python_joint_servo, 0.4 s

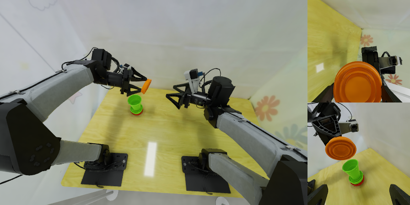R joints 1 63 25 22 -63 4, 273 -77 209, 42 90 -12, 84 -43 -31, 91. L joints -3 81 64 -45 65 -32, 289 61 233, 14 -92 -37, 9 -36 93, 69. Camera -45 -15 575, 57 5 -82, 5 -100 -3
right.servo_j([0.016, 1.105, 0.443, 0.383, -1.107, 0.073])
right.gripper.move(0.091)
left.servo_j([-0.057, 1.417, 1.112, -0.781, 1.135, -0.566])
left.gripper.move(0.069)

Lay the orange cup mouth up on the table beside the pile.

right.servo_j([-0.002, 1.110, 0.413, 0.401, -1.173, 0.086])
right.gripper.move(0.092)
left.servo_j([-0.193, 1.389, 0.867, -0.075, 1.225, -1.367])
left.gripper.move(0.064)
